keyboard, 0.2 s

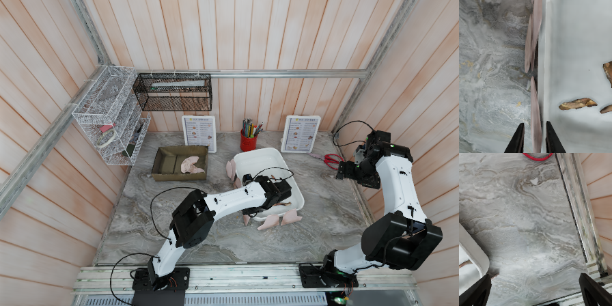R 463 680 409, 9 97 24, 94 0 -35, 94. L 71 790 356, -23 92 32, 95 15 26, 23. Camera 879, -1 78 63, 100 1 0

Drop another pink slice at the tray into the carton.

L> x1
